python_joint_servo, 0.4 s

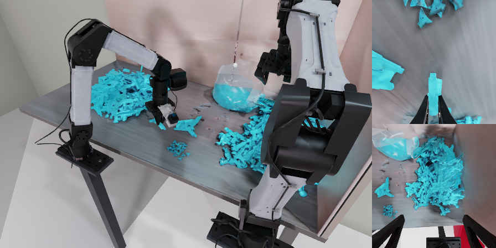R joints 15 77 98 -82 8 15, 280 -258 317, 50 -1 -87, -3 -100 -1, 95. L joints -29 107 70 -58 -2 87, 272 161 40, -5 6 -100, -89 44 7, 16. Camera -314 -297 602, 68 39 -62, 50 -87 0
right.servo_j([0.266, 1.338, 1.712, -1.437, 0.146, 0.256])
right.gripper.move(0.095)
left.servo_j([-0.512, 1.859, 1.229, -1.017, -0.027, 1.514])
left.gripper.move(0.016)

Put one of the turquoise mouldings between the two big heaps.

left.servo_j([-0.490, 1.790, 1.142, -0.940, 0.000, 1.590])
left.gripper.move(0.008)
